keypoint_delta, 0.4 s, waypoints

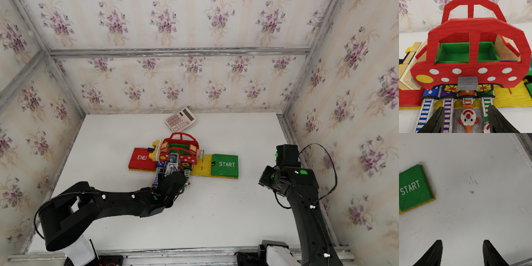R 268 716 368, 5 91 42, 88 16 -45, 50. L -96 775 458, 8 42 91, 99 4 -11, 51. Camera 878, 1 76 65, 100 -1 0

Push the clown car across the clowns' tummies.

R499500500497500501505501497 L503491503507490502498494503
